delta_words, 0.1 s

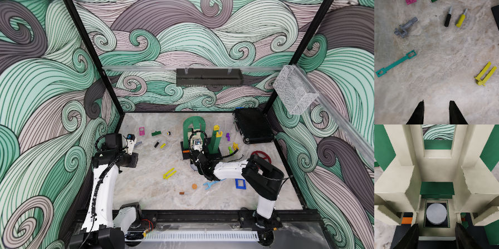R 54 803 478, -15 44 88, 98 -1 18, 46. L -268 698 360, 6 89 46, 99 0 -14, 31. Camera 887, 0 76 64, 100 0 0

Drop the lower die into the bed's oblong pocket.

R right 19 up 19 near 34 tipnear 2 cw 1 tipleft 1 open 36 L right 0 open 1
